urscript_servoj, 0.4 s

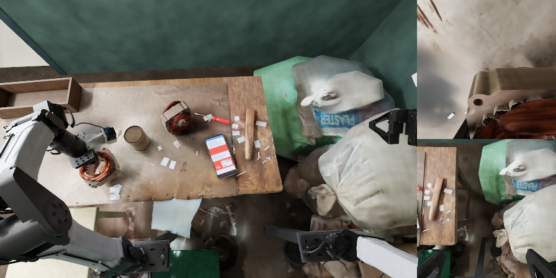R joints -12 77 98 -83 -7 -11, 280 -347 321, 48 2 -88, 2 -100 -2, 95. L joints 25 112 80 -61 0 85, 314 460 62, -4 -1 -100, -86 -51 4, 30. Camera 113 78 727, 35 -2 -94, -5 -100 0
servoj([-0.2026, 1.3410, 1.7038, -1.4479, -0.1154, -0.1913]) # right
rq_move(0) # right
servoj([0.4446, 1.9497, 1.4036, -1.0668, -0.0011, 1.4817]) # left
rq_move(173) # left

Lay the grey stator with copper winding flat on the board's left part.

servoj([0.4435, 1.9684, 1.3719, -1.0113, -0.0015, 1.4790]) # left
rq_move(255) # left
